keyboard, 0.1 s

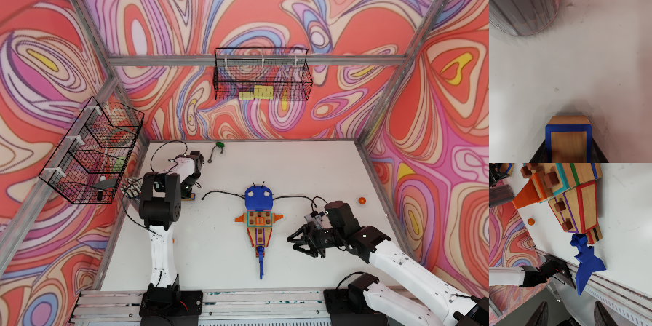R 165 755 269, -80 60 8, 54 77 -35, 40. L -287 868 518, -50 87 -1, -2 0 100, 31. Camera 891, 0 78 63, 100 0 0

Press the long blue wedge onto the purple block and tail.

R> x1 L> w1 x31
